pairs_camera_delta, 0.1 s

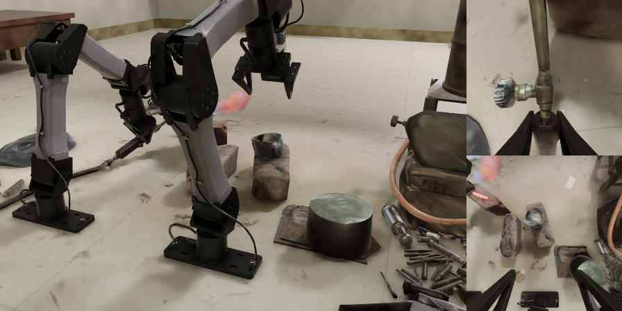R 83 -148 994, 18 62 77, 93 15 -34, 92. L -283 -57 1372, 6 67 74, 71 49 -50, 35. Camera 549, 0 -92 -39

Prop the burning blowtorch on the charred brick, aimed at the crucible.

R: position x=+0 y=+0 z=+0 grip=+1 | L: position x=-6 y=-44 z=-20 rotation rx=-0.1 ry=+0.0 rz=+0.2 grip=-35
